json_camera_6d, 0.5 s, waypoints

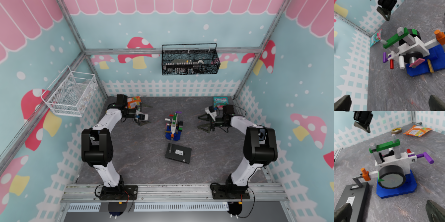R 208 72 868, -96 3 29, 22 -58 79, 92. L -106 22 850, 91 7 40, -13 99 11, 93. Camera 876, 0 -63 -78
{"right": {"position": [0.208, 0.072, 0.868], "rotation": [-0.193, -0.817, -0.543, 0.223, -0.575, 0.787], "gripper": 0.092}, "left": {"position": [-0.106, 0.022, 0.850], "rotation": [0.385, 0.150, -0.911, -0.127, 0.986, 0.109], "gripper": 0.093}}

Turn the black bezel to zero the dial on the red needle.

{"right": {"position": [0.204, 0.072, 0.866], "rotation": [-0.194, -0.826, -0.530, 0.204, -0.562, 0.801], "gripper": 0.093}, "left": {"position": [-0.105, 0.022, 0.850], "rotation": [0.384, 0.151, -0.911, -0.127, 0.986, 0.110], "gripper": 0.093}}
